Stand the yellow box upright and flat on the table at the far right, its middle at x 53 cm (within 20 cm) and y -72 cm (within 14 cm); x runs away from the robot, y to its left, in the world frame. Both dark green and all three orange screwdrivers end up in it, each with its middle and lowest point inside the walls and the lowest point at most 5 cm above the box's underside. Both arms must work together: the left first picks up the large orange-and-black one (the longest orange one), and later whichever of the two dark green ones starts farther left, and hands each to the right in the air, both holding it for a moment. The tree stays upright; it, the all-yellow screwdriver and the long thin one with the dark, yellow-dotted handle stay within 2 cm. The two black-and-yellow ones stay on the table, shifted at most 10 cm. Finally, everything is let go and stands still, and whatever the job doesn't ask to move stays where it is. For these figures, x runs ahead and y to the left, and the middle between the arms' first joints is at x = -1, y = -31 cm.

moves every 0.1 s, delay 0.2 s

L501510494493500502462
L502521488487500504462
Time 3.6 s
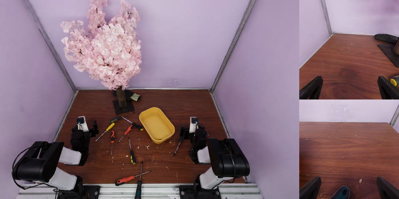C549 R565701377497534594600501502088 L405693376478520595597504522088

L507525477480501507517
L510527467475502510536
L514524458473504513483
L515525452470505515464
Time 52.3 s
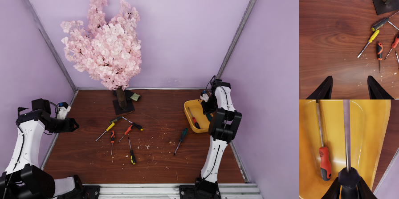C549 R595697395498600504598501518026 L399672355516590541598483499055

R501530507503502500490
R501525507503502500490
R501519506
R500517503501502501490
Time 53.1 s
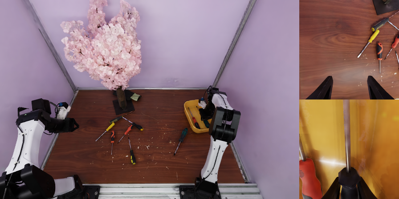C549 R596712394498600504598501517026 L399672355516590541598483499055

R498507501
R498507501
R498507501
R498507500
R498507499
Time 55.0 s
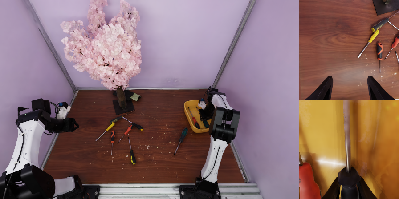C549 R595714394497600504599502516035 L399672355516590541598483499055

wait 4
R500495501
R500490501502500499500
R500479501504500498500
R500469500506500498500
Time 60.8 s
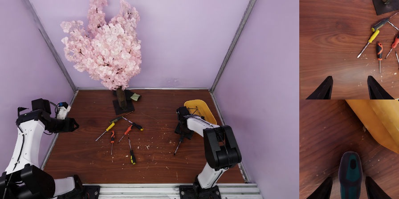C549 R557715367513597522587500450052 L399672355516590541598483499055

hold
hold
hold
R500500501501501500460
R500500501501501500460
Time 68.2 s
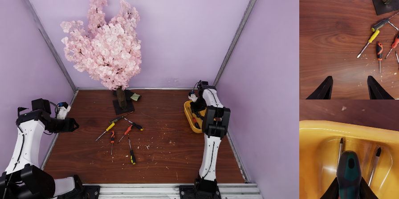C549 R582711409494599513595502531028 L399672355516590541598483499055

R493506502501497501490
R493503502501497501490
R493502501500497501490
R494500501500497501490
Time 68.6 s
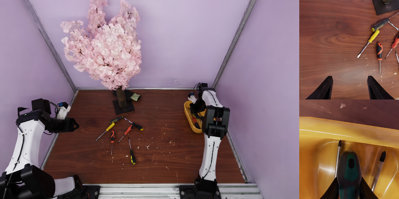C549 R582713409494599514595501531028 L399672355516590541598483499055

R493500501500497501490
R493499501500497501490
R494499501
R495500501
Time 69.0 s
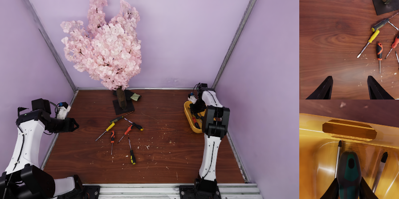C549 R582714409494599514595501532028 L399672355516590541598483499055

R497500501
hold
hold
hold
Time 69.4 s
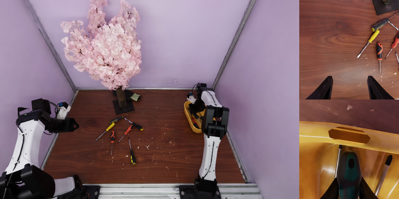C549 R580714409493599514594502534028 L399672355516590541598483499055

R500500501500500500514
R501500500500500500512
R501501500500500500511
R500502499
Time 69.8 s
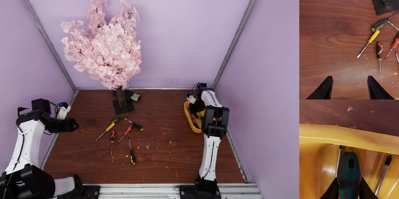C549 R580713409493599514594502534033 L399672355516590541598483499055

R501502499
R501503499
R501503499
R501503499
R501498499
R501493499501500499500
R501481499504500499500
R501468500507500499500
R501452500510501498500
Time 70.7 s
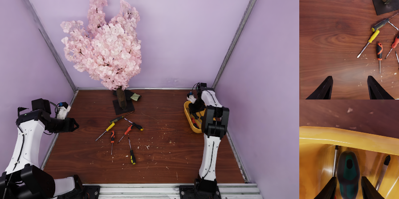C549 R580713410493599515594502534039 L399672355516590541598483499055

R501441501513501498500
R497442499513504499500
R494448497512507500500
R479462493509513502500
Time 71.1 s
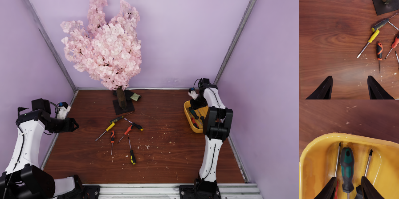C549 R580699411494597525594497534039 L399672355516590541598483499055

R465473491507517504500
R446487486504522506500
R436494483503526507500
R431500481502528507508
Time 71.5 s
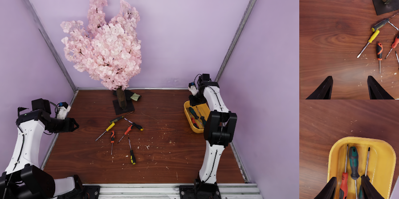C549 R570686407494594534597497525039 L399672355516590541598483499055

R431503481502530507508
R432506481503531507505
R433508481503532507500
R435509481503533507500
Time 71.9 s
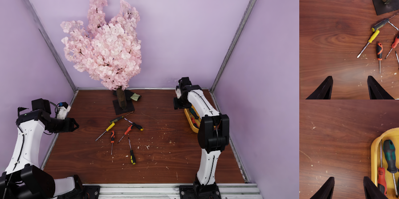C549 R546687399494594533599503510046 L399672355516590541598483499055

R435508482503533507500
R435510482503533507500
R435515482502532507500
R434520484501532506500
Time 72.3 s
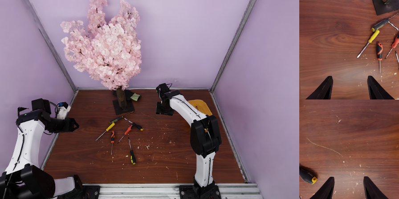C549 R520689390494594533599510489046 L399672355516590541598483499055

R434523486501532506500
R435524486501531505500
R436525484501530504500
R443524487501526503500
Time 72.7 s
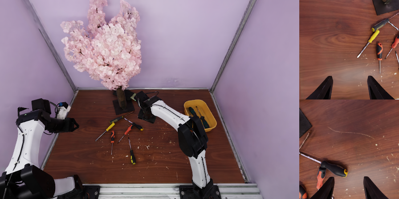C549 R495694381494594533593517468046 L399672355516590541598483499055

R451523489501522501500
R468519495502517500500
R481515500503513499500
R496511503503510497500
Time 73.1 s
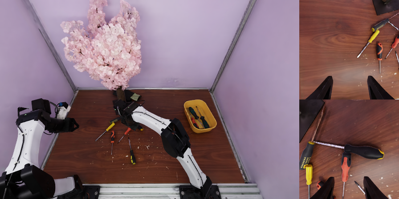C549 R470700374493594533585523452046 L399672355516590541598483499055

R504509507503508496500
R507508507502507495500
R507509507502505495500
R507510507502505495500
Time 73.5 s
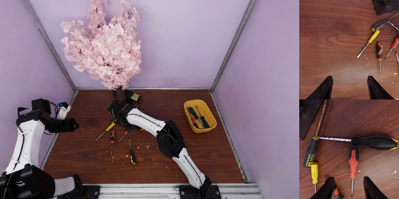C549 R467700373493594533582524448046 L399672355516590541598483499055

R508511506502504495500
R507510505502504496500
R505505504502503497500
R503502503
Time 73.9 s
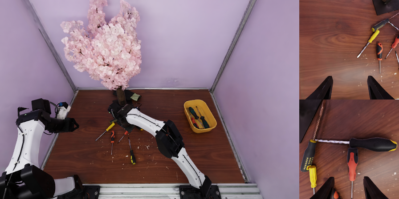C549 R468702374497594534581522446046 L399672355516590541598483499055

R501501501
hold
hold
hold
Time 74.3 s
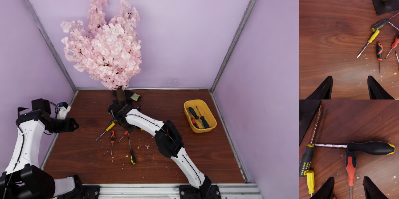C549 R469703375500593536581522445046 L399672355516590541598483499055

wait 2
R499504500499499500500
R500509500498498499500
R500517502496498497500
R500524504495498496500
R501526505495498496500
R504525504494498496500
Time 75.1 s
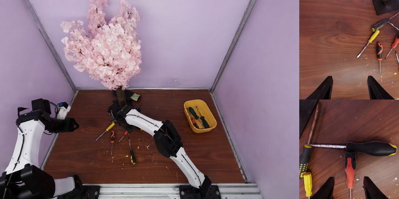C549 R468706375501594535581520444046 L399672355516590541598483499055

R503519504495498497500
R502514506496498498500
R503510504496499499489
R503508502497499499489
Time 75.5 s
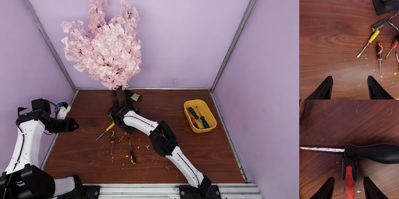C549 R468713376505595532582514444046 L399672355516590541598483499055

R503505501497498500493
R503503501497498500500
R502502500497498500500
R502502500
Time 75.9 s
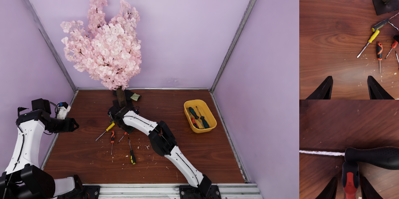C549 R468715377506595531582513444036 L399672355516590541598483499055

R502503500
R503504500
R502503500
R502503500
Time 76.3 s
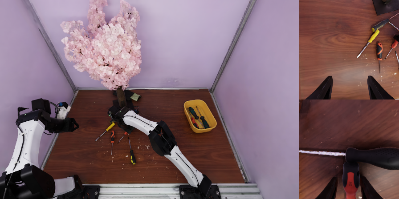C549 R468715377506595531582513445036 L399672355516590541598483499055

hold
hold
hold
hold
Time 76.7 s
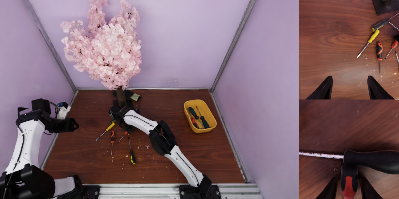C549 R469716377506596529583512445036 L399672355516590541598483499055

R500500500501501500464
R500500500501501500464
R500500500501501500477
R500500500501501500477
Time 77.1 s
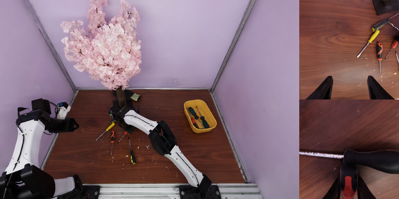C549 R469716377505596529583512445023 L399672355516590541598483499055

R500500500501501500477
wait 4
R500494501501500501490
R500489502502500502490
R502476502504498503490
R504462502505497504490
R516446504505493503490
R526430509506489503490
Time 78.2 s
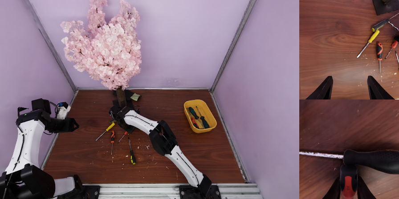C549 R469715377505596529583512445023 L399672355516590541598483499055

R544423517505485501490
R557424521503482498490
R566434523501480496490
R570444520500478494490
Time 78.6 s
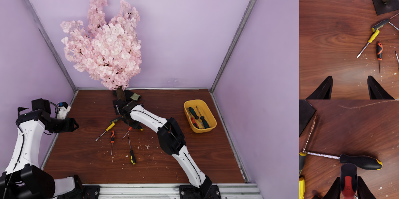C549 R479700380502595533586515452023 L399672355516590541598483499055

R572457518499476493490
R572464519499474493490
R574473519499473493490
R576480520499472493490
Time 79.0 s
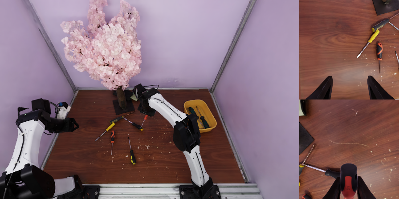C549 R503686390503594533593510464023 L399672355516590541598483499055

R577484519499472493490
R575484522500471494490
R574482524501471494490
R573482525502472494490
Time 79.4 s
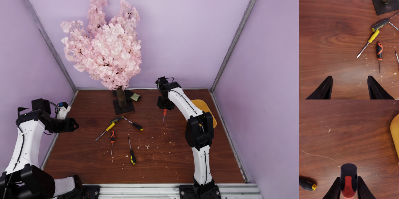C549 R535685398506596527599499483023 L399672355516590541598483499055

R571486528503472495490
R570492531503472495490
R569508530500473494490
R568519529498475494490
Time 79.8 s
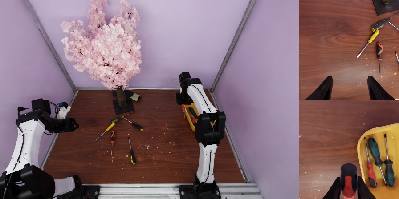C549 R559682405507596529600493499023 L399672355516590541598483499055

R561521526498478495490
R554518524500480497490
R537509519501485499490
R523502516502489500490
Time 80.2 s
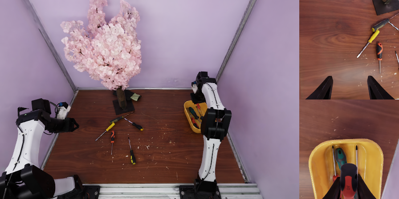C549 R587692414509596526598486517023 L399672355516590541598483499055

R508496511503492501490
R496493507503493502490
R492493505502494503490
R493493505503495503490
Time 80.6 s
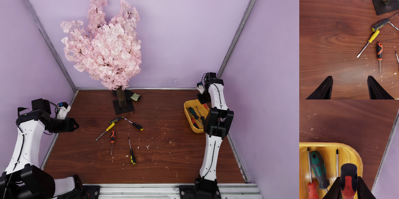C549 R595694417510596526596484521023 L399672355516590541598483499055

R493493505503495503490
R493493505503496503490
R494493505503497502490
R497493504502498501490
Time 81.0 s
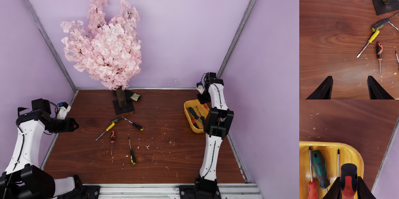C549 R595694417508596526596485524023 L399672355516590541598483499055

R498494504
R499496502
R499502499
R499506497
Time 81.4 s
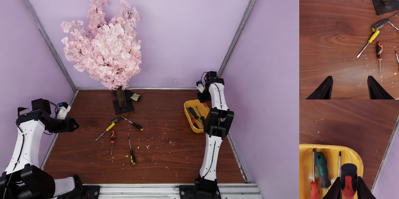C549 R594691418507595529596486525023 L399672355516590541598483499055

R499506498
R499506498
R499505498
R499504499
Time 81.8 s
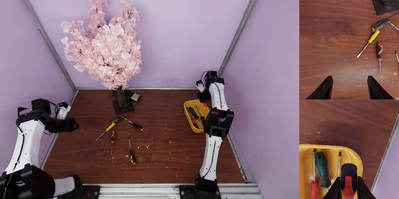C549 R594691418506595529596486526023 L399672355516590541598483499055

R499503499
R499503499
R500503499
R500502499
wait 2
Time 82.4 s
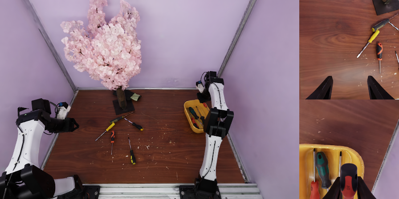C549 R593692418506596528596486526023 L399672355516590541598483499055

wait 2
R501504504502501500490
R502509508504501499490
R502519509505501499490
R502521510506501499490
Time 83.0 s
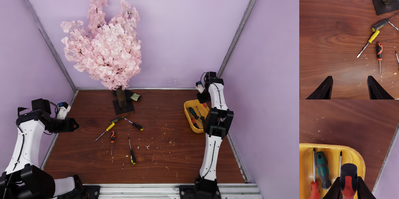C549 R593694418506596527596487526023 L399672355516590541598483499055

R502516510507501499490
R502508512509501498490
R502501513509501498490
R502498511508501498490
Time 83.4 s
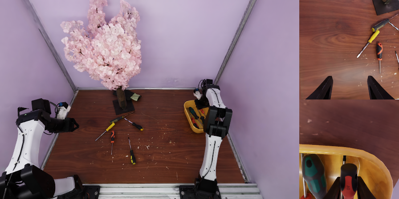C549 R593709415505597522596489527023 L399672355516590541598483499055

R502490510508501499490
R502492508507501499490
R502492508506501499490
R502492508505501499490
